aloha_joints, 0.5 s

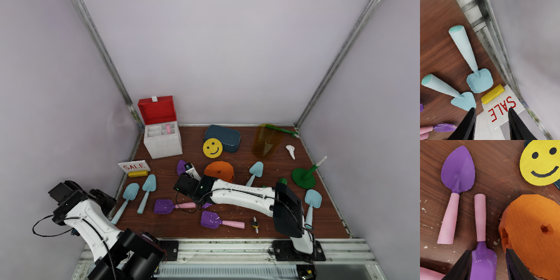R joints 69 122 102 -48 34 33, 261 119 108, 62 7 -79, 40 -88 24, 37. L joints 60 64 52 -55 13 -96, 163 502 147, 41 22 -89, 38 85 38, 41. Camera -49 63 800, 64 1 -77, 0 -100 -1
[1.049, 1.109, 0.914, -0.957, 0.232, -1.679, 0.44, 1.207, 2.132, 1.774, -0.834, 0.591, 0.576, 0.40]

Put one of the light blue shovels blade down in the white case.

[1.261, 1.068, 0.686, -0.851, 0.214, -1.610, 0.47, 1.207, 2.132, 1.774, -0.834, 0.591, 0.576, 0.40]
